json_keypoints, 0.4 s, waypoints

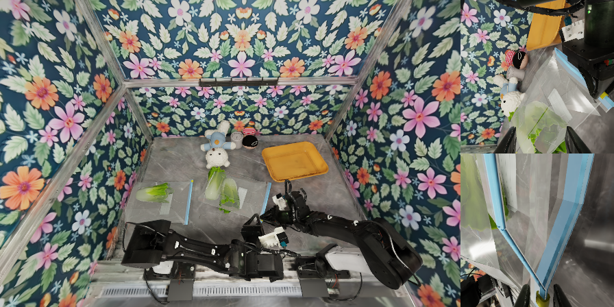R 188 -88 51, 19 77 -61, -19 -58 -79, 20. L 129 -42 184, 91 -27 -32, -40 -31 -86, 43. Camera -124 52 890, 64 1 -77, 0 -100 -1
{"right": {"points": [165.3, -180.8, 124.5, 191.4, -76.8, 67.0, 183.9, -100.0, 35.5]}, "left": {"points": [19.8, -9.3, 222.0, 116.2, -51.4, 156.2, 141.4, -31.6, 210.9]}}

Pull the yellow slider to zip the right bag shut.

{"right": {"points": [165.2, -179.4, 122.6, 189.2, -81.4, 56.9, 185.4, -93.1, 41.1]}, "left": {"points": [19.8, -9.3, 222.0, 116.2, -51.5, 156.2, 141.4, -31.6, 211.0]}}
